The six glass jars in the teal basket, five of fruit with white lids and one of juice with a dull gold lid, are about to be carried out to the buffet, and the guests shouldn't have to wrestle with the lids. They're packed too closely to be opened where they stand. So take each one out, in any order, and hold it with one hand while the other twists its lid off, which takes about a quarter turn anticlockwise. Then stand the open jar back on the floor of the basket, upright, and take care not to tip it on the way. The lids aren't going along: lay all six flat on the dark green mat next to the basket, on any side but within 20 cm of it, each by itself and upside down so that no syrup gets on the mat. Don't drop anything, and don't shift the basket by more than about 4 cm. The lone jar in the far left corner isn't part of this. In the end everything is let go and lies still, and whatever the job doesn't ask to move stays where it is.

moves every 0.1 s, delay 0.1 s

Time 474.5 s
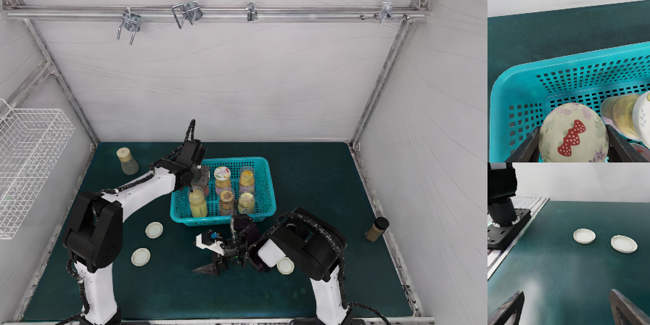C550 R462710332404527488488502599083 L459697403504577564600502492058

L500500500500500500481
L501486504504500499490
L502471509508500498490
L502464511509500497490
L502458509509500498490
L501451508508500498490
L502437507508504498490
L503423506508508498490
L503427508510507497490
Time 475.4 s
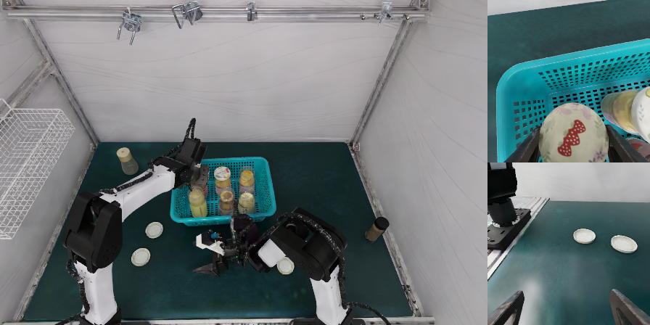C550 R462710332404527488488502599083 L459693402503579561599504490058

L503429506510508496490
L504427502509512496490
L505417499509517496490
L506420502511515495490
